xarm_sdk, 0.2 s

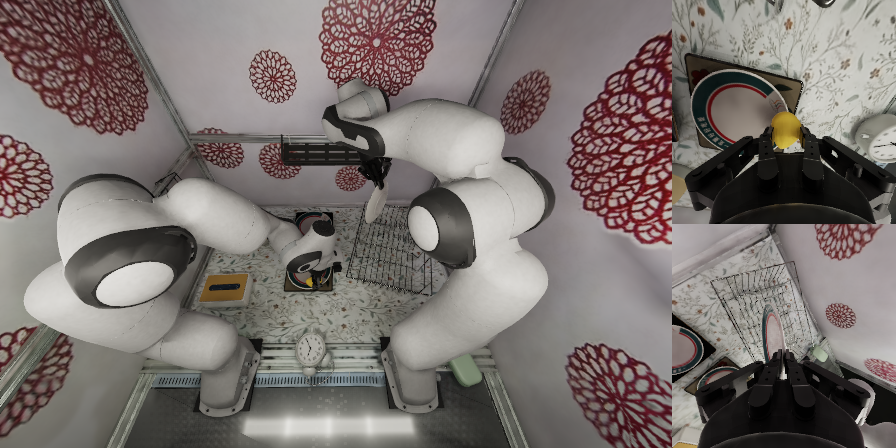R 480 -216 391, -27 -37 -89, -52 -72 46, 5. L 255 31 84, -4 16 -99, -98 -22 1, 36. Camera -127 -51 896, 64 -1 -77, -1 -100 0
right.set_servo_cartesian([479.8, -215.6, 391.3, 152.9, 0.2, -36.0])
right.set_gripper_position(46)
left.set_servo_cartesian([254.7, 31.4, 83.6, 179.7, 9.5, -77.4])
left.set_gripper_position(358)

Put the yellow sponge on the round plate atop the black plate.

right.set_servo_cartesian([479.8, -215.6, 391.4, 152.9, 0.2, -36.0])
right.set_gripper_position(3)
left.set_servo_cartesian([277.4, 37.4, 84.0, 180.1, 9.8, -85.3])
left.set_gripper_position(259)
